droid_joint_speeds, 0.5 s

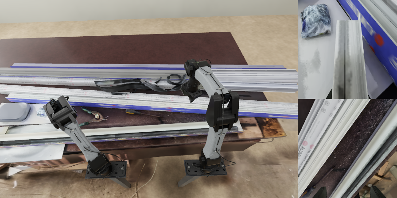R joints 8 110 98 -78 0 68, 359 -207 219, 0 0 -100, -86 -51 0, 56. L joints 39 134 69 23 -15 -14, 391 630 39, 40 65 -65, 86 -52 1, 30. Camera -155 20 974, 56 1 -83, -2 -100 -2

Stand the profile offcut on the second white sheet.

[0.00, -0.01, -0.02, 0.02, 0.00, 0.00, 0.39, 0.00, 0.00, 0.00, 0.01, 0.00, 0.01, 1.00]
